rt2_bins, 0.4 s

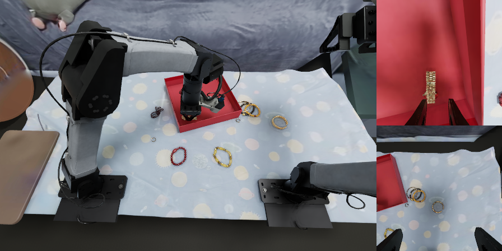R 272 -346 311, 48 1 -88, 2 -100 -1, 92. L 256 15 39, -6 7 -100, -100 -4 6, 29. Camera -80 9 548, 50 1 -87, 2 -100 0

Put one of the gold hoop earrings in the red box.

0 128 128 128 128 128 128 0 98 168 143 128 129 140 172
